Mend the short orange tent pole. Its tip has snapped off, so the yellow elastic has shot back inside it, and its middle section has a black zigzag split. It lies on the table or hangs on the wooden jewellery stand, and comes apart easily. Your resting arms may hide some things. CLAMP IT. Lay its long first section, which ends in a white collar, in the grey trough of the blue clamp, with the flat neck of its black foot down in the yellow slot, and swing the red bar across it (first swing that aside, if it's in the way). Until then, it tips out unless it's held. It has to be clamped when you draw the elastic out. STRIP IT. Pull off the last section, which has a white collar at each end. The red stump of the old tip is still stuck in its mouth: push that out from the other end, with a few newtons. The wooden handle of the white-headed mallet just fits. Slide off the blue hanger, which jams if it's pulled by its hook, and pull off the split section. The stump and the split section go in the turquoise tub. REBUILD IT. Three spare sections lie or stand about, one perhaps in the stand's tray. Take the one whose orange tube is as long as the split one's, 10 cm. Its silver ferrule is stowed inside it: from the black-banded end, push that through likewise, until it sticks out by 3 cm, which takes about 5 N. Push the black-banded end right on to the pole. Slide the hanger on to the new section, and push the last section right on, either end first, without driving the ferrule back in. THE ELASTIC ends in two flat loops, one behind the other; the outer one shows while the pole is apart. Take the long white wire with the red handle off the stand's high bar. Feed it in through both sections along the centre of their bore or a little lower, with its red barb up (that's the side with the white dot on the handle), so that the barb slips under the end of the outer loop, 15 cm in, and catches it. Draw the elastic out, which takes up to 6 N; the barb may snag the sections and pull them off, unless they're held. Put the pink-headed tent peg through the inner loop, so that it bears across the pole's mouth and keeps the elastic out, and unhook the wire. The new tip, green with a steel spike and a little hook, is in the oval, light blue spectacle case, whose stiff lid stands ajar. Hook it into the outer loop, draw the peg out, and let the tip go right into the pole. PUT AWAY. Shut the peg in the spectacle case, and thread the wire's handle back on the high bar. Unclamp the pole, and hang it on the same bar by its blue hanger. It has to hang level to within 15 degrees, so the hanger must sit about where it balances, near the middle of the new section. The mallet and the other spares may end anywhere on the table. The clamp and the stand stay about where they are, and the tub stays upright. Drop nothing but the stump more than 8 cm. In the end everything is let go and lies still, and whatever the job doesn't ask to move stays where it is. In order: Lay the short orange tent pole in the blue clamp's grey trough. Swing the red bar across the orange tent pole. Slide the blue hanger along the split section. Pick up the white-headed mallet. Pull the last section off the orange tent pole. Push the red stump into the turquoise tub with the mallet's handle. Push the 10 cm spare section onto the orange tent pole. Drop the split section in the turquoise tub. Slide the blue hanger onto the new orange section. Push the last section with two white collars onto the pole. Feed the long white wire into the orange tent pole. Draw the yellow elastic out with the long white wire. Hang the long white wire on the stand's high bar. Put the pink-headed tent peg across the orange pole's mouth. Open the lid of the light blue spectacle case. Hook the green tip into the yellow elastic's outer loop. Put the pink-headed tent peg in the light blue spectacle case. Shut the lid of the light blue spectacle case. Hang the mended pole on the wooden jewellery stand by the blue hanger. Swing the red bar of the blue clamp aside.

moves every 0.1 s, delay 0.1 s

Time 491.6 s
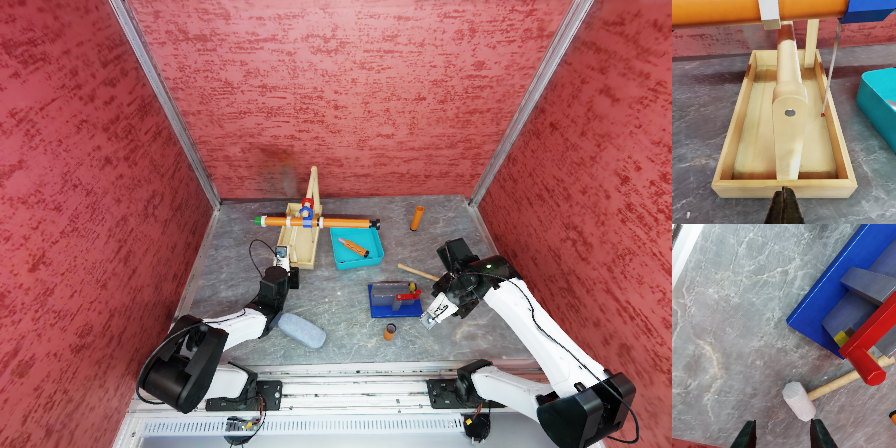C550 R578686330501598519433487573032 L462697370503536593600505494000

L500492509503499496500
L500493509502499497500
L500493509502499497500
L500494507502499497500
L500496504
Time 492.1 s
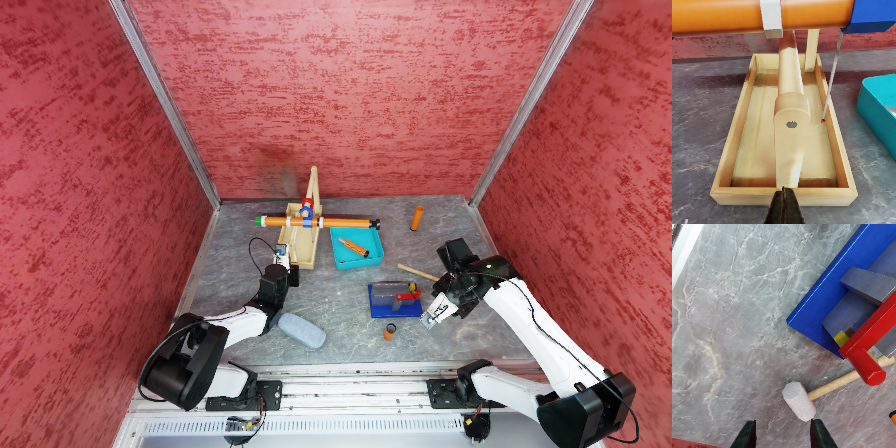C550 R578686330501598519433487573032 L462696372503534594600503495000

L500499502
hold
hold
hold
hold
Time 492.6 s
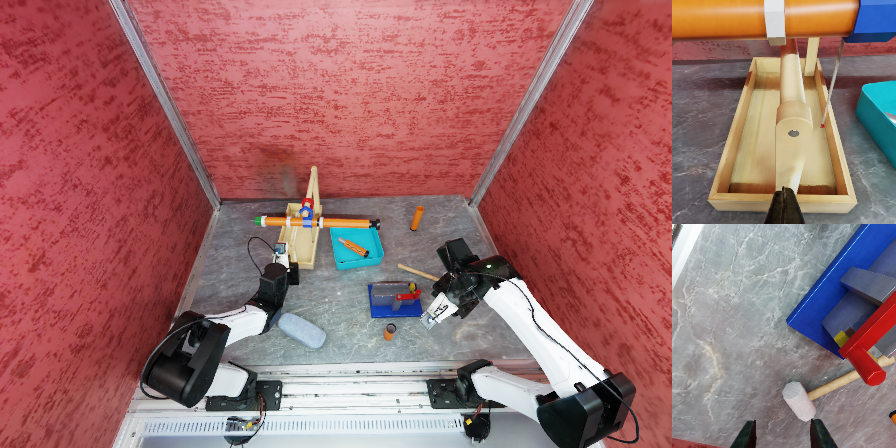C550 R578686330501598519433487573032 L462696372504533594600502496000

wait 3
L501500505
L503501510
L504501514
L504502515
L503501513
L502500510
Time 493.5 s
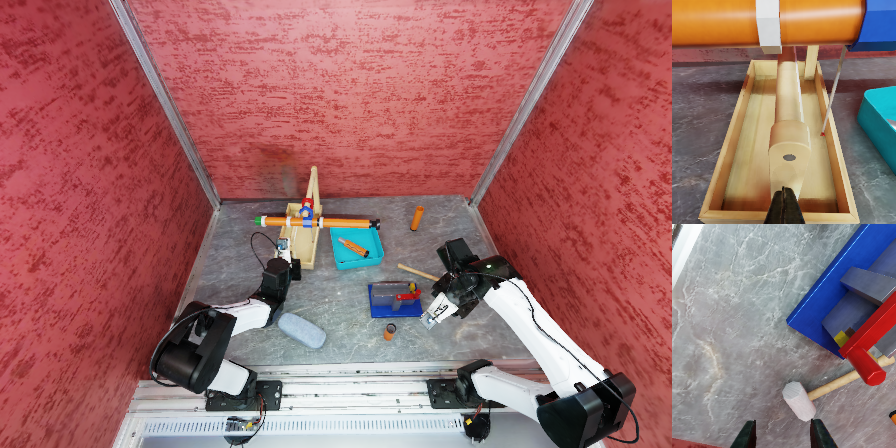C550 R578686330501598519433487573032 L463696377503534594600501496000

L501500508
L501500507
L501500507
L501500507
L501499507
